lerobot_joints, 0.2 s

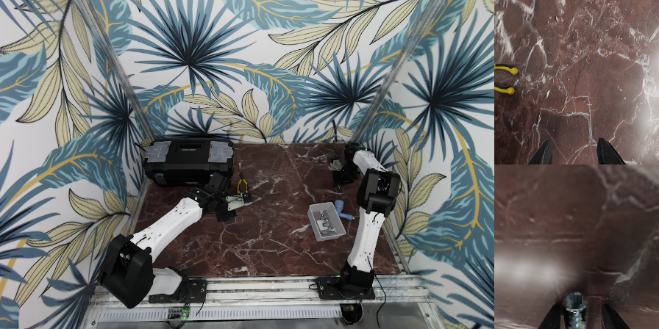R joints -14 137 112 -64 0 -23, 450 -417 13, 0 0 -100, 16 -99 0, 32. L joints -30 80 56 -40 14 47, 263 105 133, 24 -43 -87, -97 -20 -17, 38. Camera -91 64 896, 61 -2 -79, -2 -100 1
{"right_j1.pos": -13.8, "right_j2.pos": 136.5, "right_j3.pos": 112.2, "right_j4.pos": -63.9, "right_j5.pos": 0.1, "right_j6.pos": -23.1, "right_grip.pos": 36, "left_j1.pos": -29.9, "left_j2.pos": 79.6, "left_j3.pos": 56.4, "left_j4.pos": -39.9, "left_j5.pos": 14.2, "left_j6.pos": 46.6, "left_grip.pos": 41}

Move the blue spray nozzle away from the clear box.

{"right_j1.pos": -13.8, "right_j2.pos": 135.0, "right_j3.pos": 116.9, "right_j4.pos": -71.9, "right_j5.pos": -0.3, "right_j6.pos": -19.9, "right_grip.pos": 36, "left_j1.pos": -29.9, "left_j2.pos": 79.6, "left_j3.pos": 56.4, "left_j4.pos": -39.9, "left_j5.pos": 14.2, "left_j6.pos": 46.6, "left_grip.pos": 41}
